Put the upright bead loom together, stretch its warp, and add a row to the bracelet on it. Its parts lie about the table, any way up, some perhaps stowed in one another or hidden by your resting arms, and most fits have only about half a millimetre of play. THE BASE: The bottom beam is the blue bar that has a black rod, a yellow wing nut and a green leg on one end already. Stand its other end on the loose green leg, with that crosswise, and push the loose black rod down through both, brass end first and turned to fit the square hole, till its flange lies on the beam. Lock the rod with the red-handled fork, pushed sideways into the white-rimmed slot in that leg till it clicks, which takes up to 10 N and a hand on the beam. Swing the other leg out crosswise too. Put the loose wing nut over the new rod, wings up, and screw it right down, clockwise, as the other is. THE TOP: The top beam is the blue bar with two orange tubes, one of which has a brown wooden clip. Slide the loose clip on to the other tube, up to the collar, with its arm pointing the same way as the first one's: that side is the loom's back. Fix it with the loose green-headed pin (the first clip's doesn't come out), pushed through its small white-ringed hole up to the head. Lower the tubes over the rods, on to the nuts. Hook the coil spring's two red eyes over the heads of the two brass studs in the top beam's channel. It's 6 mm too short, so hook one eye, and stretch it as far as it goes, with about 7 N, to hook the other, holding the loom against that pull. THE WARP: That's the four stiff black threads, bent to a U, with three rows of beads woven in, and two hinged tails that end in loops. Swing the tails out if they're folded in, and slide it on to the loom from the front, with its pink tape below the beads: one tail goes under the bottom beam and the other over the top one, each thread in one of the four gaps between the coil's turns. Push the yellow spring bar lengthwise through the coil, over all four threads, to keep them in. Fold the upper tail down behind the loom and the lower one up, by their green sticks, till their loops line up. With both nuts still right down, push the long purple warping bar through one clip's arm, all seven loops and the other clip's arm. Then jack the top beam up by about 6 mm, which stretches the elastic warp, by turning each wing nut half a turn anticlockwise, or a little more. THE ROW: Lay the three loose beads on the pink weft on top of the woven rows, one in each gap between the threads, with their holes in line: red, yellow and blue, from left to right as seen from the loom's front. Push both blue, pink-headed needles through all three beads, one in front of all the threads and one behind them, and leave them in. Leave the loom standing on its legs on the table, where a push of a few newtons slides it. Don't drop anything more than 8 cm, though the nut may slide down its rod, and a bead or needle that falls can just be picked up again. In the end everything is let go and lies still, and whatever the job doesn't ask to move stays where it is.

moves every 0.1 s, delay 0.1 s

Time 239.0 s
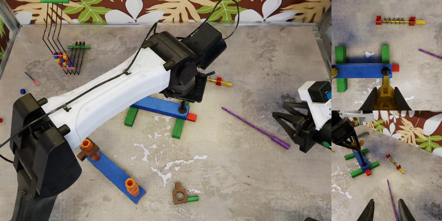C562 R568638320440541569575501566034 L515649339510593535597499474025

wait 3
L499501500
L499503501
L499504501
L498505501
L497507501
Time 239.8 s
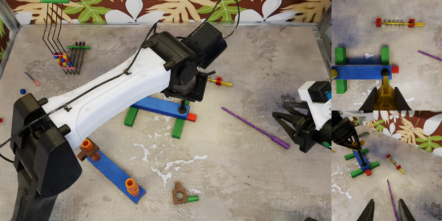C562 R568638320440541569575501566034 L515649339511593536597499474025

L497509501
L496509500
L496509498
L496508498
L496508498
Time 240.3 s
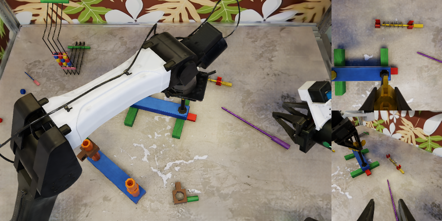C562 R568638320440541569575501566034 L516649340512592537597498474025

L496508498
L497507498
L498504499
hold
hold
